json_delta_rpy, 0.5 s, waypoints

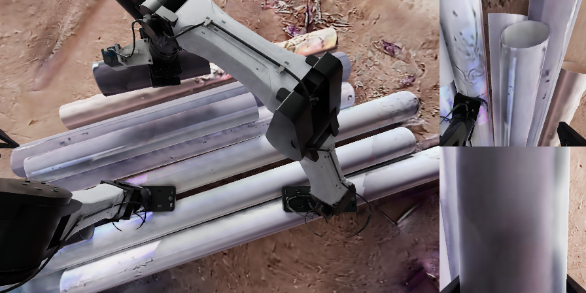R 330 180 217, 12 40 -91, 95 21 22, 85. L 81 469 248, 0 -3 -100, 94 35 0, 94. Camera 44 19 707, 17 1 -99, 0 -100 -1

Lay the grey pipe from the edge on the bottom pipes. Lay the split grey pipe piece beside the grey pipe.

{"right": {"position": {"x": -22.2, "y": 25.6, "z": -45.8}, "rotation": {"roll": -1.6, "pitch": 6.8, "yaw": 4.1}, "grip": 0.69}, "left": {"position": {"x": -55.6, "y": 41.2, "z": -7.9}, "rotation": {"roll": 1.1, "pitch": -0.1, "yaw": -2.4}}}
